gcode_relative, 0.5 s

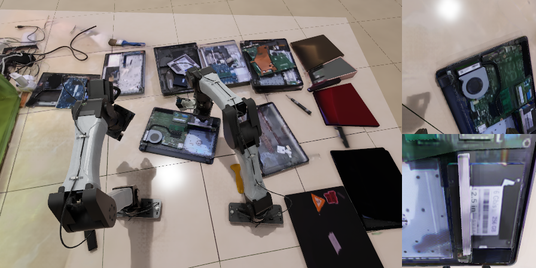R 378 -18 85, -1 -2 -100, 98 -18 -1, 24. L 249 264 205, 39 2 -92, 83 -43 35, 59. Camera -163 -34 882, 50 2 -87, 5 -100 0

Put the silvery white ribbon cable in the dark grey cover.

T1 G91 G1 X1.9 Y8.9 Z-10.8 A-0.1 B0.1 C0.0 S23.2
T2 G91 G1 X-0.9 Y1.3 Z-1.2 A0.3 B0.2 C0.1 S59.6
